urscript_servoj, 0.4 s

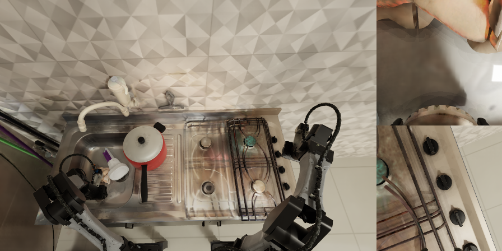R joints -36 105 86 -49 -6 -14, 361 -439 311, 38 -14 -92, -35 -94 0, 21. L joints 44 139 71 -24 -1 44, 258 453 29, -3 0 -100, 0 -100 0, 57. Camera 73 -30 1094, 48 1 -88, -2 -100 -3
servoj([-0.6266, 1.8285, 1.5063, -0.8497, -0.1099, -0.2499]) # right
rq_move(197) # right
servoj([0.7699, 2.4184, 1.2345, -0.4104, -0.0188, 0.7671]) # left
rq_move(99) # left

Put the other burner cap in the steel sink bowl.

rq_move(195) # right
servoj([0.7799, 2.4165, 1.2373, -0.3925, -0.0084, 0.7860]) # left
rq_move(66) # left
